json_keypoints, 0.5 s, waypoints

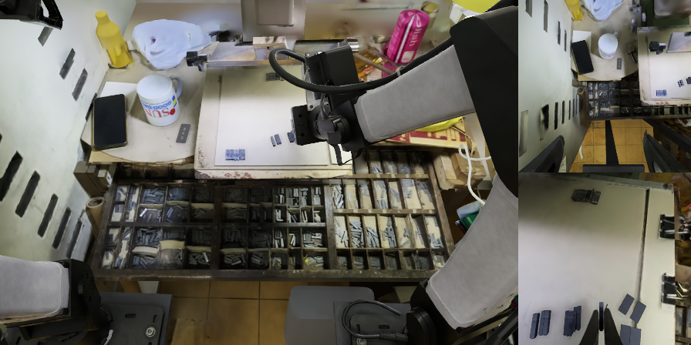R 377 -84 35, 66 17 -73, 25 -97 -1, 4. L 274 270 315, 48 0 -88, 0 -100 0, 71. Camera -88 -20 556, 55 4 -83, 4 -100 -2
{"right": {"points": [298.3, -105.0, 122.5, 374.5, -72.9, 34.7, 380.3, -95.8, 34.6]}, "left": {"points": [216.2, 270.4, 419.9, 273.8, 224.7, 314.7, 274.1, 315.7, 314.8]}}

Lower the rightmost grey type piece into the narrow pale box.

{"right": {"points": [289.5, -125.5, 155.1, 370.1, -94.1, 71.4, 374.6, -113.6, 70.8]}, "left": {"points": [225.0, 210.0, 378.6, 286.5, 187.7, 275.0, 284.0, 236.3, 274.6]}}
